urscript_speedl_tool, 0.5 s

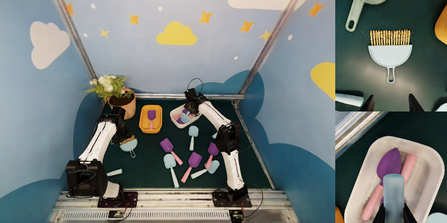R 196 739 664, 7 83 55, 82 26 -50, 22. L -233 724 402, 0 98 19, 87 -10 48, 43. Camera 872, 2 76 65, 100 -3 0

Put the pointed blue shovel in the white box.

speedl(in_tool([0.032, 0.015, 0.094, -0.11, 0.16, 0.48]), a=5) # right
rq_move(234) # right
speedl(in_tool([0.000, 0.000, 0.000, 0.00, 0.00, 0.00]), a=5) # left
rq_move(132) # left
